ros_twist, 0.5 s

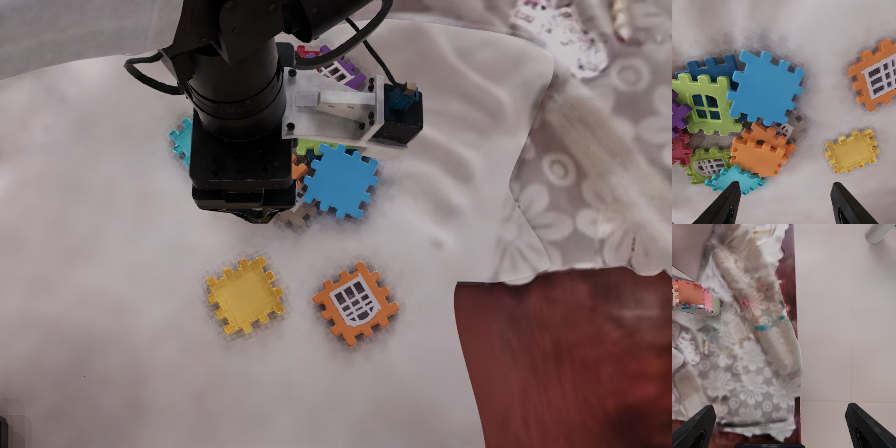R 270 -438 310, 45 2 -89, 1 -100 -2, 95. L 178 93 67, -4 5 -100, -99 12 5, 66. Camera -118 13 711, 36 4 -93, -11 -99 -9

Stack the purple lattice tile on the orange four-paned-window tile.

right_twist: {linear: {x: 0.000, y: 0.000, z: 0.000}, angular: {x: 0.00, y: 0.00, z: 0.00}}
right_gripper: {position: 0.095}
left_twist: {linear: {x: 0.094, y: -0.043, z: -0.004}, angular: {x: -0.01, y: 0.06, z: -0.64}}
left_gripper: {position: 0.067}
